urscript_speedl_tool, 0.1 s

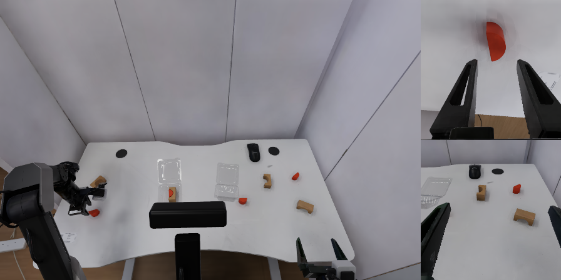R 298 649 177, 2 9 100, 100 2 -2, 92. L -493 827 356, 1 100 0, 18 0 -98, 36. Camera 891, 0 75 66, 100 0 0

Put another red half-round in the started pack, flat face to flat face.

speedl(in_tool([0.000, 0.000, 0.000, 0.00, 0.00, 0.00]), a=5) # right
rq_move(0) # right
speedl(in_tool([0.004, 0.006, 0.011, 0.00, 0.01, -0.03]), a=5) # left
rq_move(158) # left
